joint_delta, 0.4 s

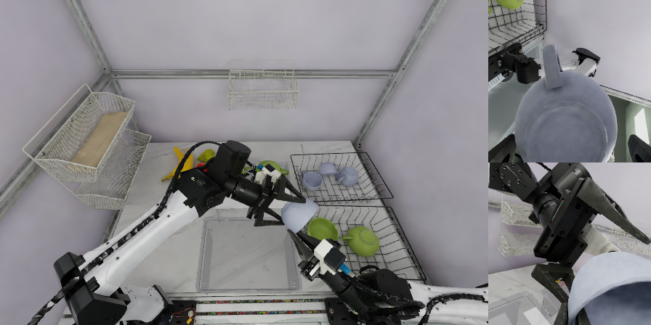R joints 84 35 21 28 39 -23, 131 -60 324, 71 68 20, 64 -74 23, 7. L joints -43 84 86 -36 60 -72, 170 -56 350, -29 -91 -30, 10 -34 94, 91. Camera -55 59 796, 64 -1 -76, -1 -100 1

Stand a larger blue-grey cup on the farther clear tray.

R500499500500500500493 L499508499514476492501
